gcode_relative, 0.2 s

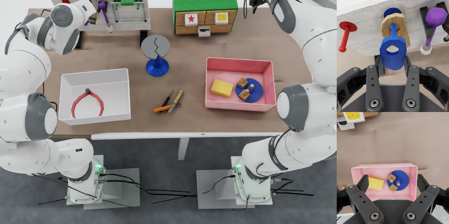R 547 -395 356, 6 -2 -100, -11 -99 2, 87. L 633 384 245, 67 13 -73, -8 -97 -24, 43. Camera -192 -12 1110, 38 1 -92, 0 -100 -1

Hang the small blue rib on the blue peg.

T1 G91 G1 X0.0 Y0.0 Z0.0 A0.0 B0.0 C0.0 S87.6
T2 G91 G1 X-0.3 Y0.1 Z-0.3 A0.0 B0.0 C0.0 S2.8
